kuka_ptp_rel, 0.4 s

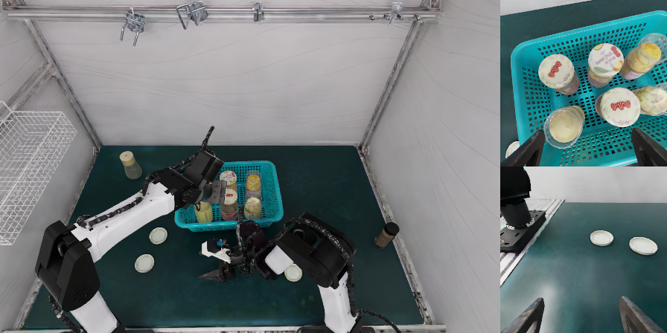R joints 45 113 36 52 -49 -18, 197 78 68, -11 95 -29, 99 10 -3, 71. L joints -39 99 85 -42 -19 -23, 381 61 198, 61 -9 -78, -17 -99 -2, 79. Camera -127 -50 895, 65 -2 -76, -1 -100 1

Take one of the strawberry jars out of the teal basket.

R: GRIP(72.4)
L: PTP_REL {A1 -3.43, A2 13.12, A3 17.56, A4 -8.32, A5 -3.33, A6 -5.51}
L: GRIP(79.6)
